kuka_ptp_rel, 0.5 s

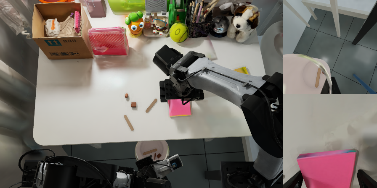R joints 42 110 70 -50 1 40, 250 -85 14, 0 -1 -100, 4 -100 1, 86. L joints -97 117 33 22 -29 -24, 40 -26 -80, 43 -46 -78, -87 -46 -20, 4. Camera -2 -1 851, 30 5 -95, 1 -100 -5

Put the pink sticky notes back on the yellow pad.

R: PTP_REL {A1 -0.06, A2 1.29, A3 2.19, A4 -1.05, A5 -0.35, A6 -1.15}
R: GRIP(73.8)
L: GRIP(0.0)
